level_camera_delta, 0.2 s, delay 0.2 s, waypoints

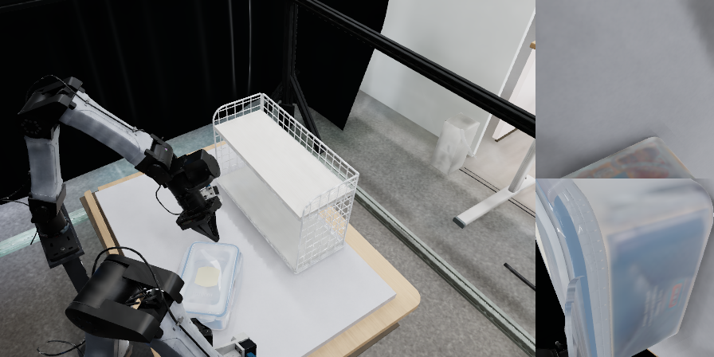R -148 835 433, -20 43 88, -4 89 -45, 36. L -125 845 684, 47 83 -31, 86 -51 -5, 0. Camera 901, 0 69 73, 100 0 0

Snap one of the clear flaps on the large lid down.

R502490502506504500500 L500499500500500500500
